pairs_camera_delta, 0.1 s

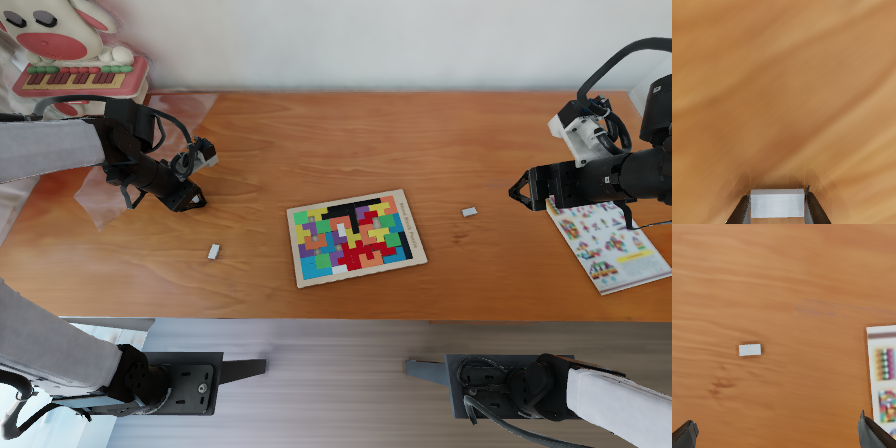R 346 -61 475, -9 -3 100, 98 -16 8, 92. L -310 -56 625, 17 24 96, 77 57 -28, 29. Camera 558, 0 -42 -91

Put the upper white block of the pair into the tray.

R: grip=-1 | L: position x=+0 y=-10 z=-14 rotation rx=+2.7 ry=-0.4 rz=+0.2 grip=-6
